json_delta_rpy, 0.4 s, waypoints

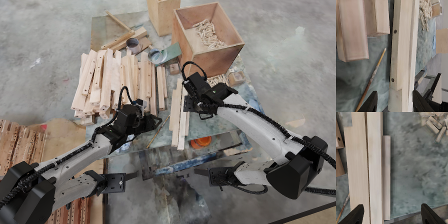R 307 -140 141, 32 -3 -95, -15 -99 -2, 73. L 258 40 89, 34 -71 -62, -4 -67 74, 45. Camera 57 12 735, 36 -4 -93, -5 -100 2

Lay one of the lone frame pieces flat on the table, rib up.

{"right": {"position": {"x": 0.1, "y": -1.3, "z": -7.1}, "rotation": {"roll": -1.4, "pitch": -0.8, "yaw": -0.7}, "grip": 0.76}, "left": {"position": {"x": 3.6, "y": -29.1, "z": -16.1}, "rotation": {"roll": -6.6, "pitch": -0.9, "yaw": -1.4}}}
